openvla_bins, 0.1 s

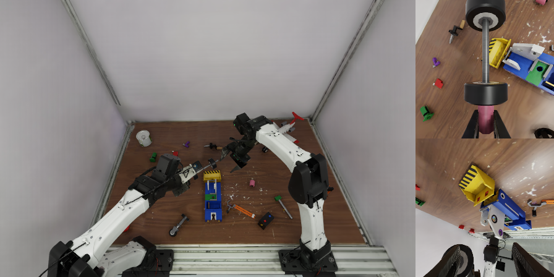R 86 114 841, -50 68 54, 65 70 -28, 66. L -86 162 793, 37 7 93, 51 82 -26, 17. Camera 879, -4 -64 -77

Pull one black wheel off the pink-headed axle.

126 127 127 128 128 131 181 128 128 128 128 128 128 0
